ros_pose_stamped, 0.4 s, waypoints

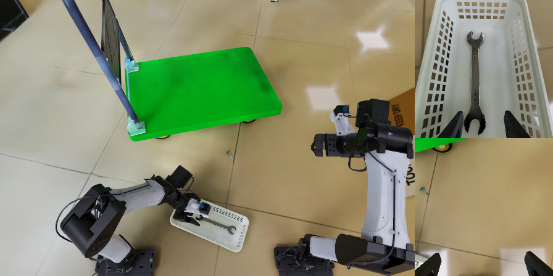R 280 -358 307, 45 1 -89, -3 -100 -3, 95. L 137 56 44, -29 -61 -74, -92 40 2, 47. Camera -98 38 931, 56 -2 -83, -2 -100 1
right_pose: {position: {x: 0.2798, y: -0.3584, z: 0.3071}, orientation: {x: -0.972, y: 0.016, z: -0.233, w: 0.009}}
right_gripper: {position: 0.0946}
left_pose: {position: {x: 0.1374, y: 0.0557, z: 0.0440}, orientation: {x: 0.515, y: -0.776, z: 0.190, w: 0.310}}
left_gripper: {position: 0.0470}

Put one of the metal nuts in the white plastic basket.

right_pose: {position: {x: 0.2937, y: -0.3531, z: 0.3009}, orientation: {x: -0.969, y: 0.017, z: -0.246, w: 0.001}}
left_pose: {position: {x: 0.1295, y: 0.0622, z: 0.0548}, orientation: {x: 0.527, y: -0.771, z: 0.167, w: 0.316}}
left_gripper: {position: 0.0472}
